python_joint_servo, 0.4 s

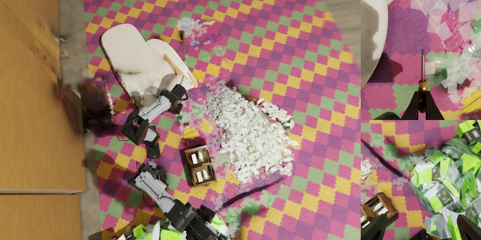R joints -52 76 98 -84 -7 -11, 184 -335 313, 38 -29 -88, -62 -78 -1, 92. L joints 41 73 46 -54 -2 -14, 164 287 79, 9 13 -99, 82 -57 0, 11. Camera 107 -188 1292, 6 32 -95, 98 -20 0
right.servo_j([-0.904, 1.325, 1.711, -1.473, -0.115, -0.200])
right.gripper.move(0.092)
left.servo_j([0.719, 1.276, 0.803, -0.948, -0.043, -0.244])
left.gripper.move(0.011)

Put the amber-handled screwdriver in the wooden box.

left.servo_j([0.399, 1.146, 0.813, -1.050, -0.085, -0.448])
left.gripper.move(0.000)
